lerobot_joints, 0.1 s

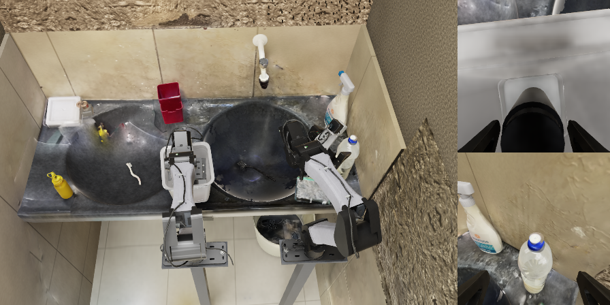R joints 19 63 51 -50 68 59, 255 -263 240, 47 -82 -34, -86 -51 3, 92. L joints 4 62 44 -46 2 3, 250 206 110, 41 0 -91, 0 -100 1, 73. Camera -437 95 1290, 54 -2 -84, -4 -100 0
{"right_j1.pos": 18.8, "right_j2.pos": 62.9, "right_j3.pos": 51.2, "right_j4.pos": -50.2, "right_j5.pos": 68.3, "right_j6.pos": 59.1, "right_grip.pos": 100, "left_j1.pos": 3.8, "left_j2.pos": 62.5, "left_j3.pos": 43.6, "left_j4.pos": -46.0, "left_j5.pos": 2.3, "left_j6.pos": 3.2, "left_grip.pos": 79}

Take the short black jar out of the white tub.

{"right_j1.pos": 18.8, "right_j2.pos": 62.9, "right_j3.pos": 51.2, "right_j4.pos": -50.2, "right_j5.pos": 68.3, "right_j6.pos": 59.1, "right_grip.pos": 100, "left_j1.pos": 3.9, "left_j2.pos": 63.7, "left_j3.pos": 43.5, "left_j4.pos": -45.7, "left_j5.pos": 2.2, "left_j6.pos": 3.0, "left_grip.pos": 79}
